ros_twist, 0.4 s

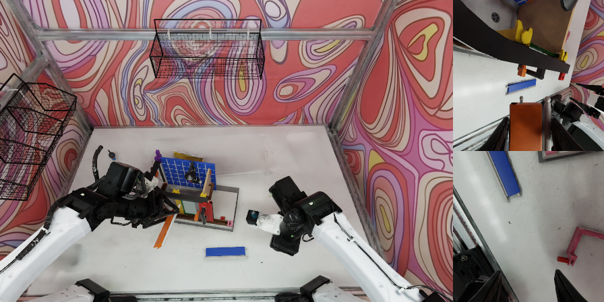R 153 -214 141, 10 14 -98, 94 -35 5, 53. L 209 101 193, 18 -66 -73, 12 -72 68, 43. Camera -120 -59 872, 64 -1 -77, -1 -100 0

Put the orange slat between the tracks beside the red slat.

right_twist: {linear: {x: 0.024, y: 0.096, z: 0.057}, angular: {x: 0.07, y: -0.11, z: -0.13}}
right_gripper: {position: 0.046}
left_twist: {linear: {x: 0.014, y: 0.016, z: 0.018}, angular: {x: -0.08, y: 0.23, z: 0.30}}
left_gripper: {position: 0.000}
